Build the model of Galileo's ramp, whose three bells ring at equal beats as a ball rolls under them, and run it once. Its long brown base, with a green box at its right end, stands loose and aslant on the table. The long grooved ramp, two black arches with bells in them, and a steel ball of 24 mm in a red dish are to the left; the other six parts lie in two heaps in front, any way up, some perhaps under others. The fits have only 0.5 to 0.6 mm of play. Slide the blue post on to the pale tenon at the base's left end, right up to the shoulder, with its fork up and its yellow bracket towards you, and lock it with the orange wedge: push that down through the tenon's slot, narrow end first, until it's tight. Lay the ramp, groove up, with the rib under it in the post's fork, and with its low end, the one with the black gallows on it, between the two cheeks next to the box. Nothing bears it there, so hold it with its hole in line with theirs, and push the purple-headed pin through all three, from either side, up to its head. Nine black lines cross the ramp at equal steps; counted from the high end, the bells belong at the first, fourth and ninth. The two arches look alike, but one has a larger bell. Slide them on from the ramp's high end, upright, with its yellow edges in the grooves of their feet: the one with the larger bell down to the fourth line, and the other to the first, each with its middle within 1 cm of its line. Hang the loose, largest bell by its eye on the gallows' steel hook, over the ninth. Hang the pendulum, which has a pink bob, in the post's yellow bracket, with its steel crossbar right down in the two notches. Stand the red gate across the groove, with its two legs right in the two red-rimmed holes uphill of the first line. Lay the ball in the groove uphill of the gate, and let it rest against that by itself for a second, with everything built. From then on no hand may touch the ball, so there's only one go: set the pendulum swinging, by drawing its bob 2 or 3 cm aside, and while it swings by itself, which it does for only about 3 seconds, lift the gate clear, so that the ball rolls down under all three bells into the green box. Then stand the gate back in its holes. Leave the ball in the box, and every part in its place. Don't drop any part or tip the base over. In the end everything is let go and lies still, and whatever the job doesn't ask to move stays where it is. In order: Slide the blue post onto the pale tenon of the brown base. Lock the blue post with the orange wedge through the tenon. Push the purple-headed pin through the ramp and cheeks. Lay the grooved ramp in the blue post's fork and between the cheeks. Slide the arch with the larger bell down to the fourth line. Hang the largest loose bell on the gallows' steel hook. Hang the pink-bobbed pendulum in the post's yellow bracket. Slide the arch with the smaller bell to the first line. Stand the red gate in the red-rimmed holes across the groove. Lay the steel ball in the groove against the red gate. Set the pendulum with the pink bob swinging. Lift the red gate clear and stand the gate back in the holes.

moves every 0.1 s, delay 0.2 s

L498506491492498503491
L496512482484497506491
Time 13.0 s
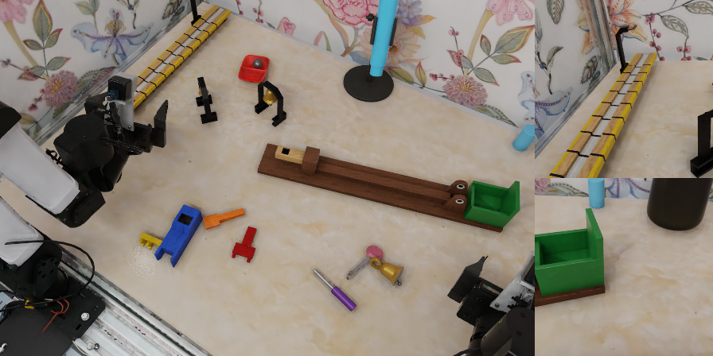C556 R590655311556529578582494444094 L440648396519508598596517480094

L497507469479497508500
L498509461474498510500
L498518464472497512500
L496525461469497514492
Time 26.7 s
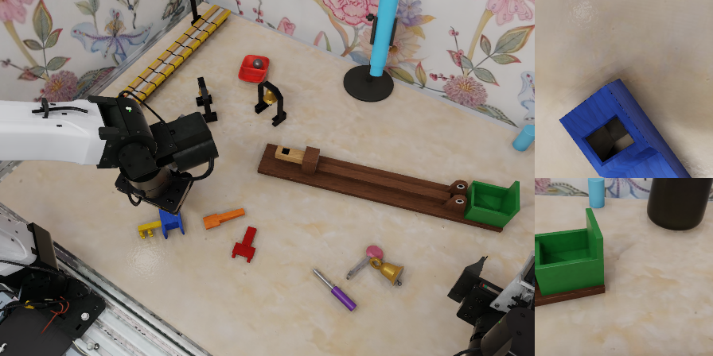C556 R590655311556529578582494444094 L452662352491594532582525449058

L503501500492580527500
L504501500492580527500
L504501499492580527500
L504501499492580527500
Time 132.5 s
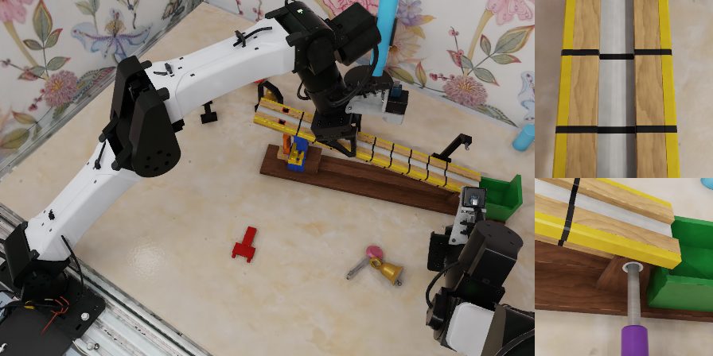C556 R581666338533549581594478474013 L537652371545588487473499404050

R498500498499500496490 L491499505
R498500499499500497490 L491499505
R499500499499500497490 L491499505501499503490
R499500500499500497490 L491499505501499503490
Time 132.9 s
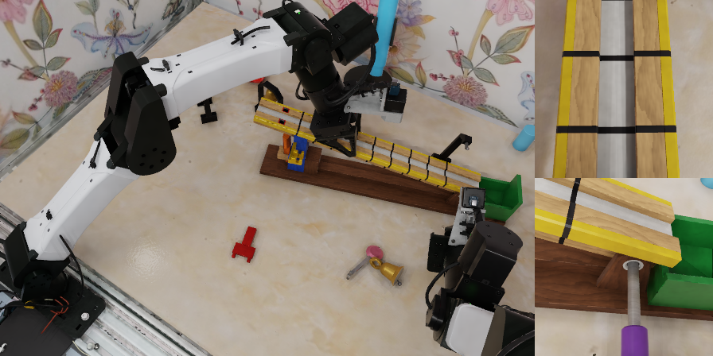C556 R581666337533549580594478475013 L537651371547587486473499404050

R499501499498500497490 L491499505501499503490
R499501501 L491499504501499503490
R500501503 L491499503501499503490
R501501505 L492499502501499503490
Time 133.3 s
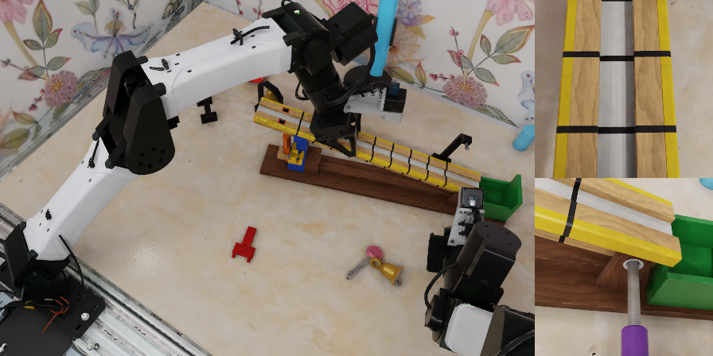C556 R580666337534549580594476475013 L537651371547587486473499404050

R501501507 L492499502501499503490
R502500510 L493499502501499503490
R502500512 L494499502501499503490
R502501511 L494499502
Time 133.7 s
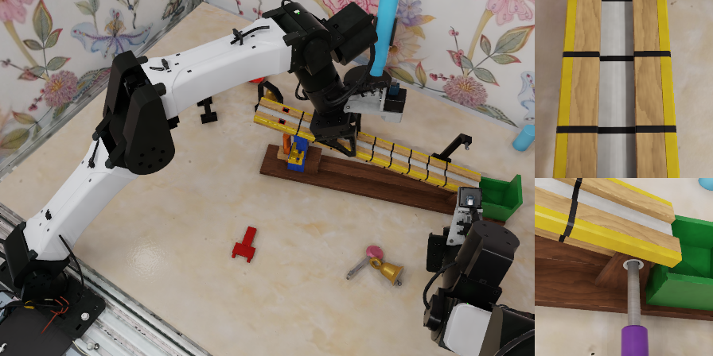C556 R581666338535549580593475474013 L537651371547587486473499404050

R502500510 L494499502
R502500510 L494499502
R502500510 L494499502
R502500510 L494499502
R502500510 L495500501
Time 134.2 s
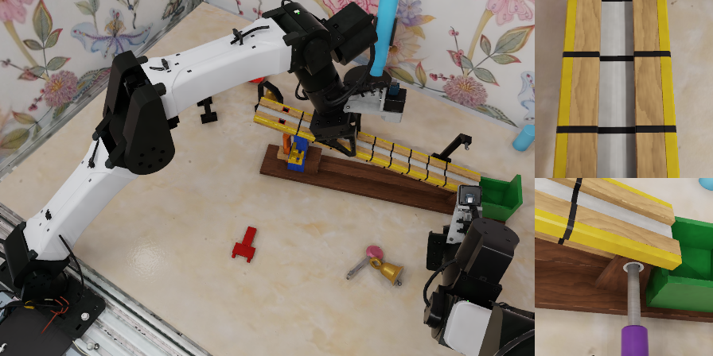C556 R581666338535550579593475475013 L536651371546588486473499404050

R502500510 L498501501
R502500509 L500502500
R502500509
R502500508
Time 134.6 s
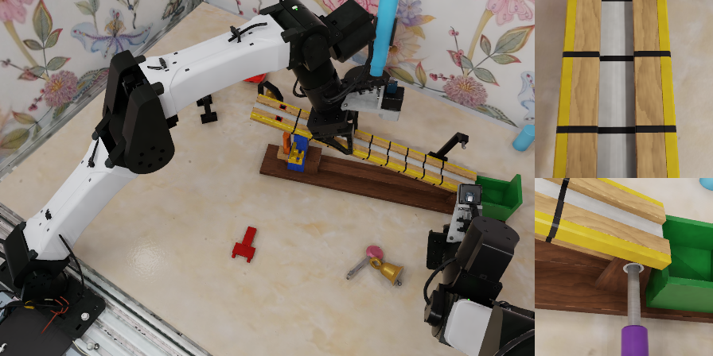C556 R581666338535550579593475475013 L535651371545588486473499404050

R502500509
R502500509
R502500509
R502500508
R502500509
R502501508
R502500508
R502500503501500501490 L501501498
R501500498500500502490 L503500496500500499490
R501500497 L503500496
R502500497 L502500497
R501500497 L503499497
R500500497 L503499497
R500500497 L503499497
R500501497 L503499497
R500501497 L503499497
R499501499 L503499497
R499501502 L503499497
R499501504 L503499498
R500501506 L503500498
R501500508 L503500499
R502500509 L503500499
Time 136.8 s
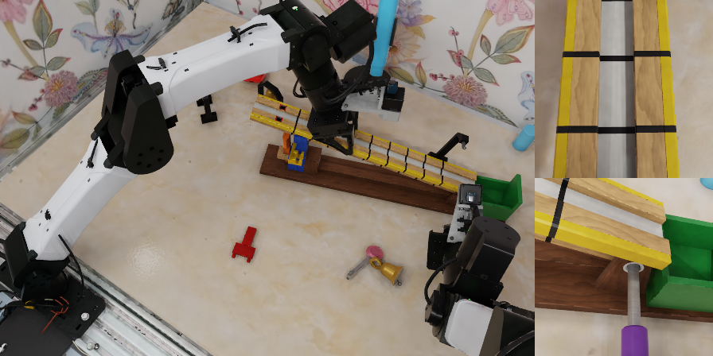C556 R581666338535550579594475475013 L535650371545588487474499404050

R502500509 L503500499
R502500509 L503499499
R502500509 L503499499
R502500508 L503500499
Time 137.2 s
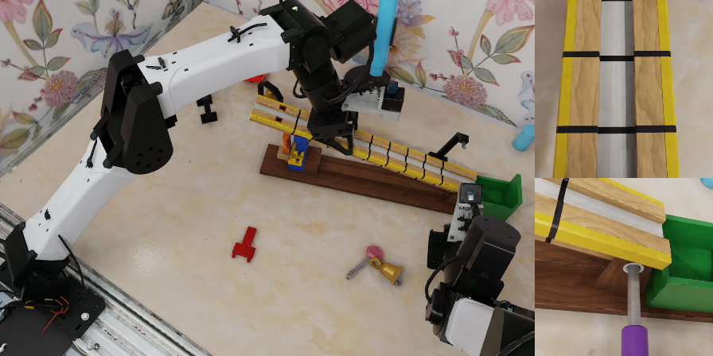C556 R581666338535551579594475475013 L535650371545588487474499403050

R502500508 L502500499
R502500508 L502500499
R502500508 L502500499
R502500508 L502500499
R502500508
R502500508
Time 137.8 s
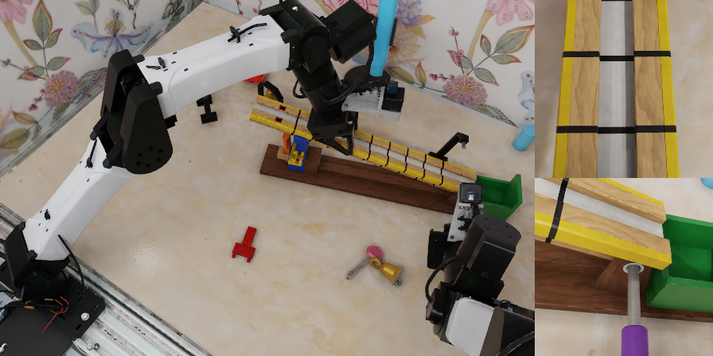C556 R581666338534551579594475475013 L535650371545588487474499403050

R503500508
R502500508
R502500508
R502500503501500502490 L501501501
R502500499 L501501502499499498490
R500500497 L501501503
R499500498 L501501503
R499500498 L501499503
R499501498 L501499503
R499501498 L500499503
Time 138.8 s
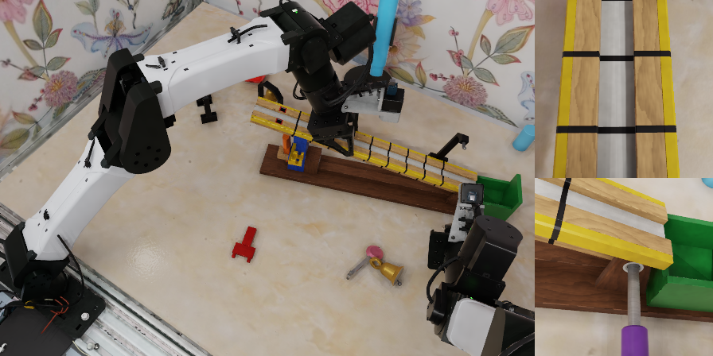C556 R581666338534551579594476475013 L535651371546588487474499403050

R499501498 L500499503
R499501498 L501499503
R499501501 L500498503
R499501504 L500498503
R499501506 L500498503
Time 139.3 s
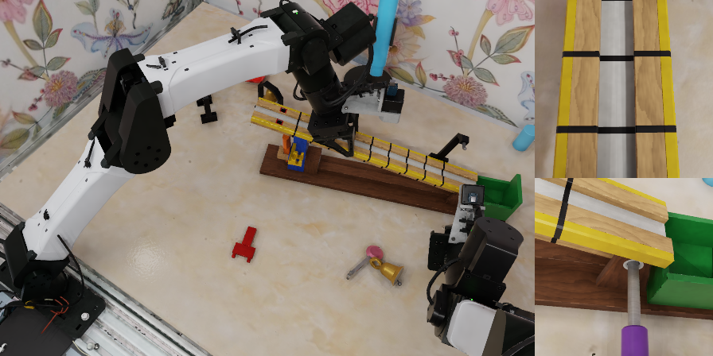C556 R581666338533551579594477475013 L536651371546588487474499403050

R500501508 L500498503
R502500510 L500498503
R503500511 L500498502
R503500511 L500498501
R502500510 L501498501
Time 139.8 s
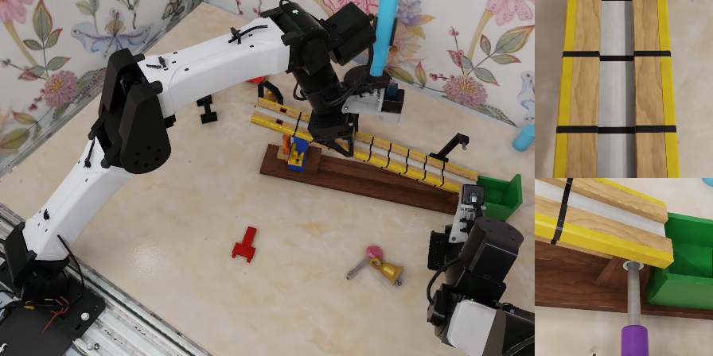C556 R581666338533551579594477475013 L536651371546588487474499403050

R502501509 L501498500
R502500509 L501498500
R502500509 L501498500
R502500509 L501498500
R502500509 L501498500
R502500509 L501498500
R502500509 L501498500
R502500509
R502500509
R502500509 L501498500
R502500509
R501501504 L500498500
R500501500500500497490 L499498501
R499501497500500497490 L498498501
R499501497500500497490 L498498501
R499501498500500497490
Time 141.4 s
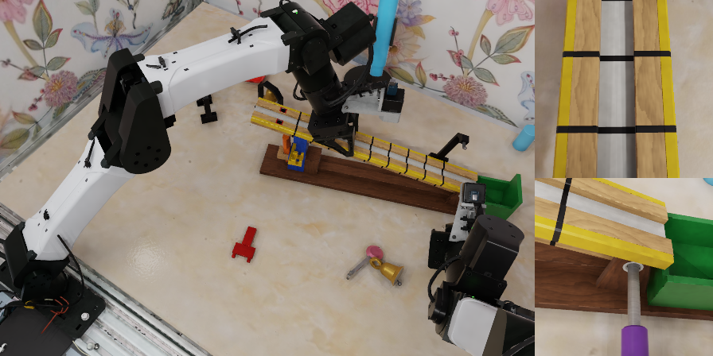C556 R581666338533552579594478475013 L535651371546588486474498403050

hold
hold
R499501498
R499501498
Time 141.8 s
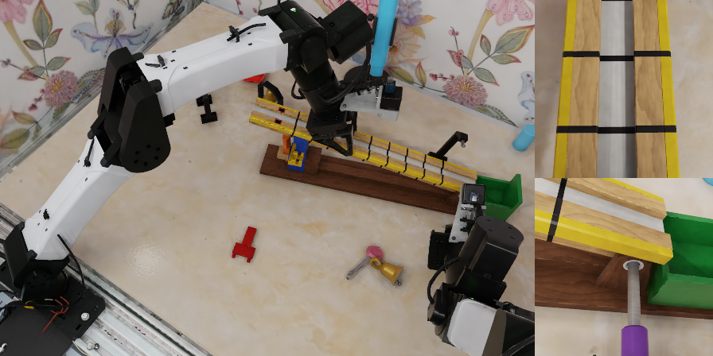C556 R581666338533551579594478475013 L535651371546587485475497403050

R499501501
R500501503
R501501505
R502501507
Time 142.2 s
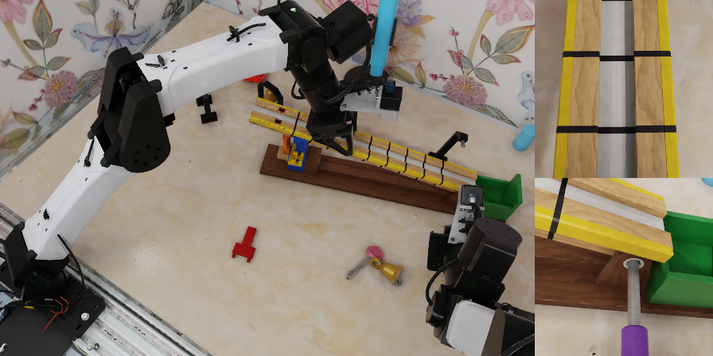C556 R581666337534551579594476475013 L535651371546587485475497403050

R502500510
R502499512
R502500510
R502500507
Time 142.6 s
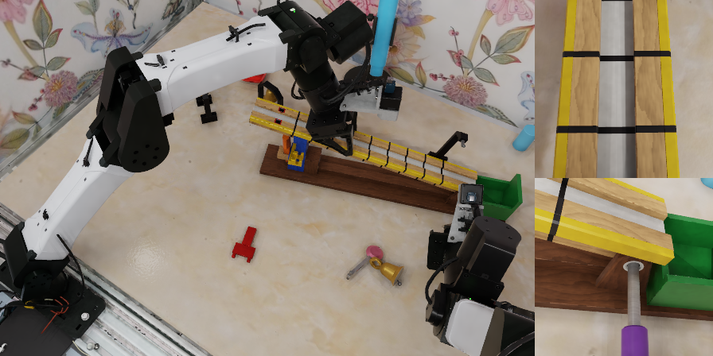C556 R581666339534551579594476475013 L535651371547587485474497403050

R501500506
R501500506
R501500506
R501500506
R501500505
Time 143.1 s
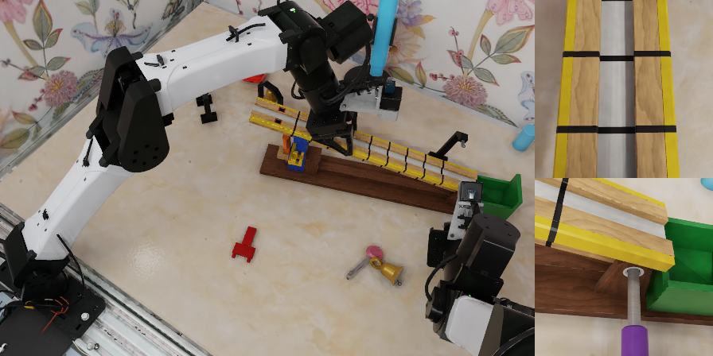C556 R581666339535551579594475475013 L535651371547587485474498403050

R501500503
hold
hold
hold
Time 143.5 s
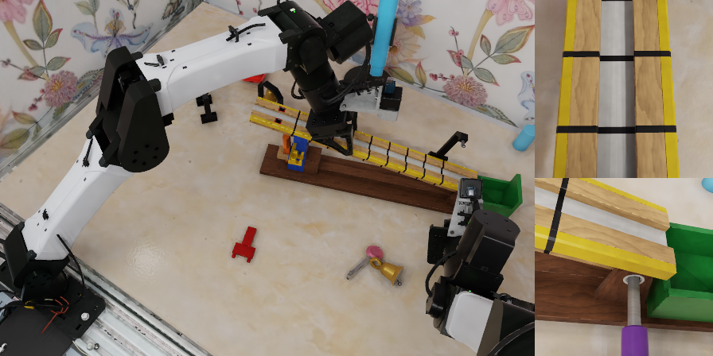C556 R581666340535551579594475475013 L535651371547587486474498404050

hold
R501501503
R501502505
R502502508
R502501509500500501490
R502501509 L500500500500500499524
R502500509 L500500500500500499524
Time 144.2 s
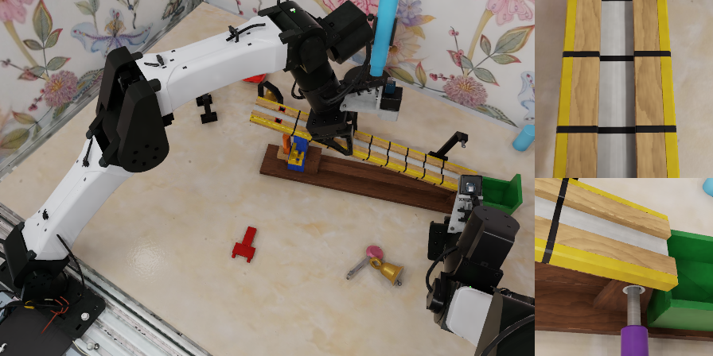C556 R582666343535551579594475475013 L535651371547587486474499404050

R501500506 L500500499500500499521
R501500506 L500508499
R502499507 L499520499497500504500
R501499506 L498524499496500505500
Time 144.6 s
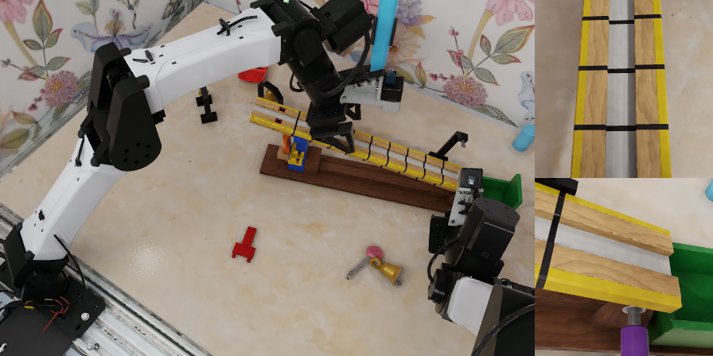C556 R583666345534551579594475475013 L536645371552585489474503404073

R501499506 L499521499496500505500
R501499507 L499521498497500505500
R502499508 L499517499497500504500
R502498509 L499506500
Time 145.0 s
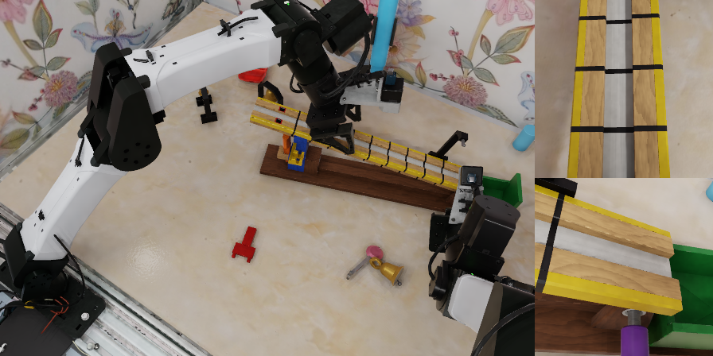C556 R583666346534552579594475476013 L535649371549586487473500404073

R501498508 L500498501
R501498507 L501495500
R501498506 L501495501
R500498506 L501497501
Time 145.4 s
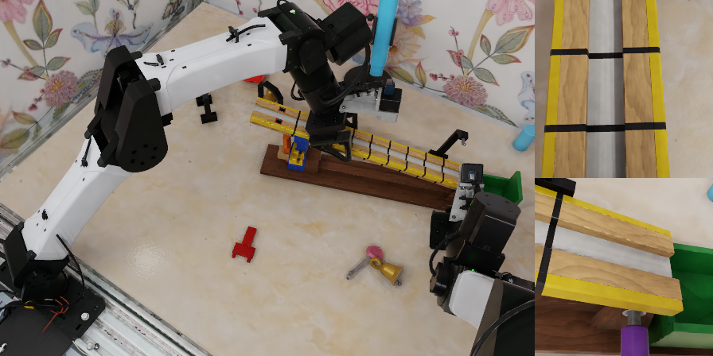C556 R583666347534552578594475476013 L535651371547587486473498404073

R500498505 L501498501
R501498505 L500499500
R501498505
R500498505
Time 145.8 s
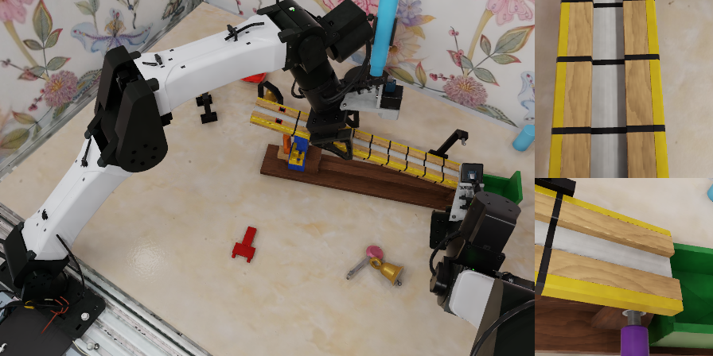C556 R583666347534552578594475476013 L535650371548587486473499404073

R500498505
R500498506
R500498505
R500498505
R501498505
R500498505 L501498501
R500498505 L501497501
